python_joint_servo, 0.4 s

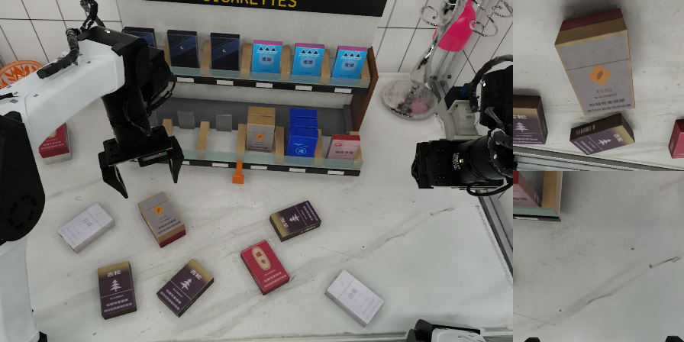R joints -8 63 65 -62 -3 -7, 263 -334 221, 50 -2 -86, -2 -100 1, 68. L joints -23 114 102 -88 12 -41, 299 140 139, -26 -11 -96, 34 -94 2, 83. Camera -120 3 742, 59 -7 -80, -5 -100 5
right.servo_j([-0.145, 1.093, 1.140, -1.084, -0.055, -0.117])
right.gripper.move(0.068)
left.servo_j([-0.397, 1.990, 1.781, -1.537, 0.205, -0.720])
left.gripper.move(0.083)

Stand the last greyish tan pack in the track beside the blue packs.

left.servo_j([-0.370, 2.013, 1.712, -1.468, 0.277, -0.894])
left.gripper.move(0.084)
